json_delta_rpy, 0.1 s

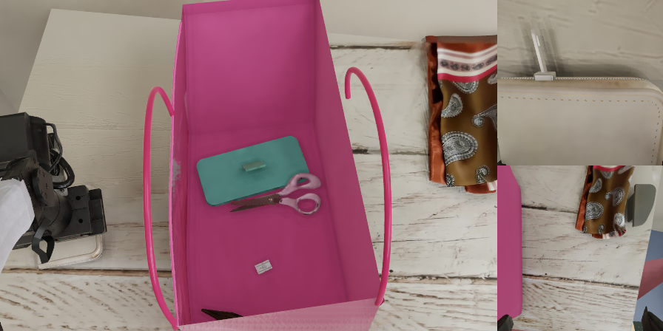R 281 -257 303, 47 4 -88, 10 -99 1, 92. L 320 303 15, 18 3 -98, 21 -98 0, 80. Camera 56 36 802, 42 1 -91, 2 -100 0

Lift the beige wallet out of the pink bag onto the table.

{"left": {"grip": 1.00}}
